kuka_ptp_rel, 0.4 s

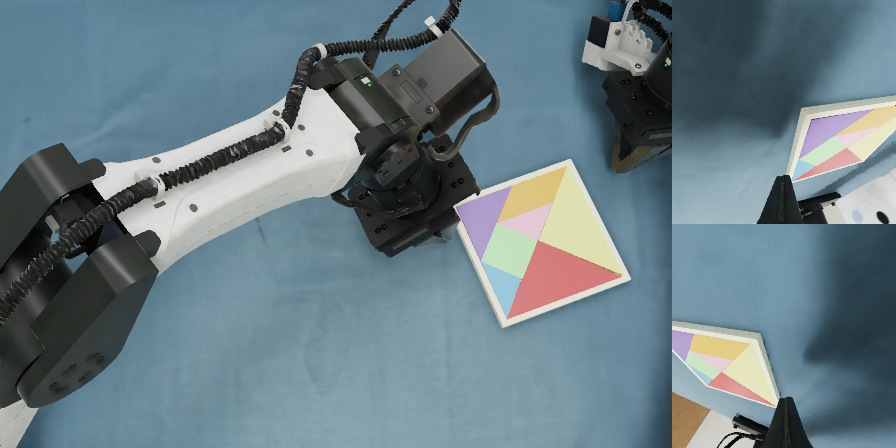R joints -1 123 91 -80 -12 -20, 317 -279 44, -35 22 -91, 24 -92 -32, 0. L joints -52 126 98 -47 21 -79, 247 -104 43, -14 -41 -90, 44 -84 31, 0. Camera 2 1 853, 30 -1 -96, 0 -100 1

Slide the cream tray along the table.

R: PTP_REL {A1 -0.02, A2 -0.11, A3 -0.16, A4 0.05, A5 0.01, A6 0.07}
L: PTP_REL {A1 -0.02, A2 0.12, A3 -0.06, A4 0.08, A5 0.09, A6 -0.23}
